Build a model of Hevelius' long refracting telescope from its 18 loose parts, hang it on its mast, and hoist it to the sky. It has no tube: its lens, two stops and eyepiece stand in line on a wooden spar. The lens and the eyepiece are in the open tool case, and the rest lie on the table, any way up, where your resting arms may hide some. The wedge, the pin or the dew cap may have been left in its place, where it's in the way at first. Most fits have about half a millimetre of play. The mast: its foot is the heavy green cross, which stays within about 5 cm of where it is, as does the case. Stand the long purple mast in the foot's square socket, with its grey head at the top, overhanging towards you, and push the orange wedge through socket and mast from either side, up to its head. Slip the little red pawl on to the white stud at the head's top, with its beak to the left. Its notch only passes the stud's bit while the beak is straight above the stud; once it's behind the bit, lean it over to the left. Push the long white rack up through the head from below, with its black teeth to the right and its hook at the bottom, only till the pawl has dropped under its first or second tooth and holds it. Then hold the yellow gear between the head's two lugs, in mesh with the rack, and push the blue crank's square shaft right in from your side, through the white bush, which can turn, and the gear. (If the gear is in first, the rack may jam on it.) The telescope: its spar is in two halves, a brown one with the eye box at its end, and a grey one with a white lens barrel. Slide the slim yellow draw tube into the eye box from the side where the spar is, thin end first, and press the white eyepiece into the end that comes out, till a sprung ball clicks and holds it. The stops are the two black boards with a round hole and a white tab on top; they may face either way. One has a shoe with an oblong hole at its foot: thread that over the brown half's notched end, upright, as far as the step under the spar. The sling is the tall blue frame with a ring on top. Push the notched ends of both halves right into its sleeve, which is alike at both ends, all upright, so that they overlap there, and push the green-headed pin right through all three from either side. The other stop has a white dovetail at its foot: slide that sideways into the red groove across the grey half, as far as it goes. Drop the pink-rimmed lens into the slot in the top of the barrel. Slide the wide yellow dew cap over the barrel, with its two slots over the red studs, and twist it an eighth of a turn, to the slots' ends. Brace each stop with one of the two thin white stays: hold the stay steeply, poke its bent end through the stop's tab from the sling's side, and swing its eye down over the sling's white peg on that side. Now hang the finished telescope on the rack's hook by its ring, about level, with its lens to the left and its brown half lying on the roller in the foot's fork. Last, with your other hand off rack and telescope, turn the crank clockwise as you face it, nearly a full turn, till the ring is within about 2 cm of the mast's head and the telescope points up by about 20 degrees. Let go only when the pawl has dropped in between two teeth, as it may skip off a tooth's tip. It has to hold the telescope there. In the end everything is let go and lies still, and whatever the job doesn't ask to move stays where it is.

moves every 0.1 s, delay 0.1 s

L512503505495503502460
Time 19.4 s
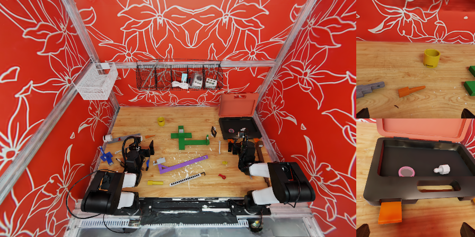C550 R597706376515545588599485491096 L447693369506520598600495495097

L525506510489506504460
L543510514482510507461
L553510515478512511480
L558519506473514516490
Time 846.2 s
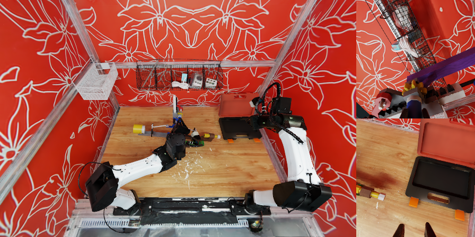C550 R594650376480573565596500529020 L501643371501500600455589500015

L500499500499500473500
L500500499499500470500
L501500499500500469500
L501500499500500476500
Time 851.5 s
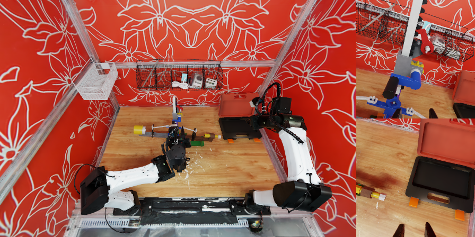C550 R594650376480573565596500529020 L501644358500500600589455500029

L497496498499502417500
L497497498499502420500
L497497500499502430500
L497497502499502438500
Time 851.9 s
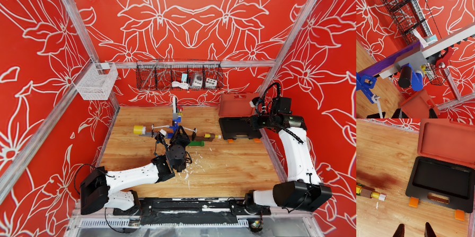C550 R594650376480573565596500529020 L501644358500500600533406500029

L498496508500501456500
L498496514500501471500
L499496518500501484500
L503495518500502491500
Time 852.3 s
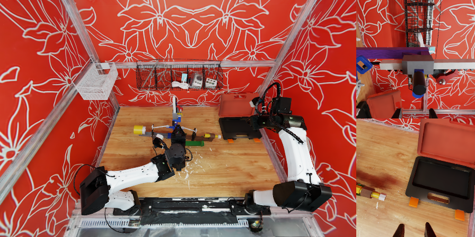C550 R594650376480573565596500529020 L499645361498500600498400500029

L505493514501503494500
L505489511501503496500
L504489507501503497500
L504488504501502497500
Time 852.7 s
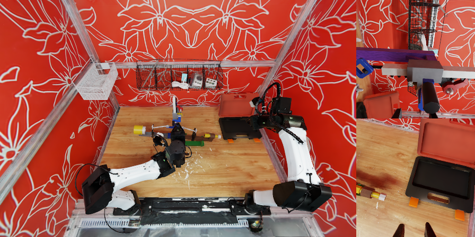C550 R594650376480573565596500529020 L499646364499500600495400500029

L504490503501502498500
L503490503
L503490503
L503490502
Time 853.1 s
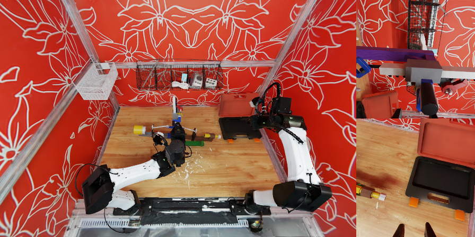C550 R594650376480573565596500529020 L499645364500500600495400500029

L502492502
L501497501
hold
hold
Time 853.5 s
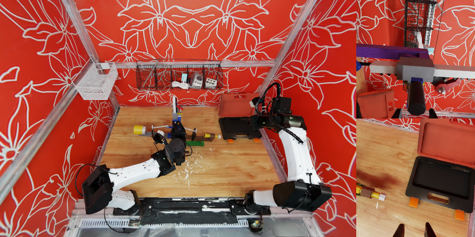C550 R594650376480573565596500529020 L500643365501499600493400499029

hold
hold
hold
hold
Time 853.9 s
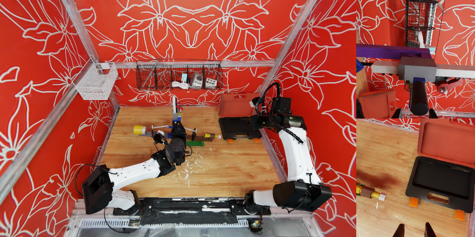C550 R594650376480573565596500529020 L500644365501500600494400500029

L499499502501500503500
L499499504501500506500
L500499507502500509500
L501499509502500511500
L502498509502500509500
L502496509502500506500
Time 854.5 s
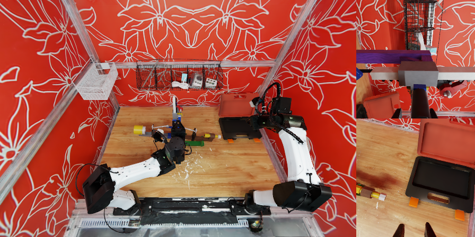C550 R594650376480573565596500529020 L500644367500500600503400500029

L502495507502501503500
L502496508
L502497508
L502497506
